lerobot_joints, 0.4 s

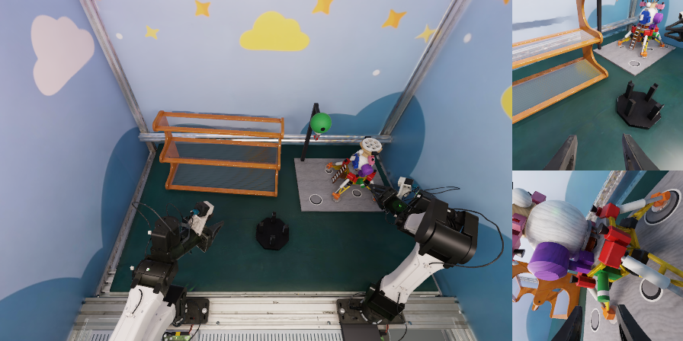R joints -34 106 42 39 -57 40, 409 -412 115, 88 41 -24, 0 -51 -86, 32. L joints -10 28 22 -16 27 10, 222 187 199, 73 -59 -34, -63 -78 0, 44. Camera -138 74 882, 64 -2 -77, 0 -100 2
{"right_j1.pos": -34.0, "right_j2.pos": 106.3, "right_j3.pos": 41.8, "right_j4.pos": 38.6, "right_j5.pos": -56.7, "right_j6.pos": 40.0, "right_grip.pos": 34, "left_j1.pos": -10.3, "left_j2.pos": 27.7, "left_j3.pos": 21.7, "left_j4.pos": -16.5, "left_j5.pos": 26.6, "left_j6.pos": 10.4, "left_grip.pos": 47}

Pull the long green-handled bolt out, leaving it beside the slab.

{"right_j1.pos": -33.7, "right_j2.pos": 107.3, "right_j3.pos": 42.2, "right_j4.pos": 37.6, "right_j5.pos": -56.6, "right_j6.pos": 39.2, "right_grip.pos": 34, "left_j1.pos": -10.3, "left_j2.pos": 27.7, "left_j3.pos": 21.7, "left_j4.pos": -16.5, "left_j5.pos": 26.6, "left_j6.pos": 10.4, "left_grip.pos": 48}
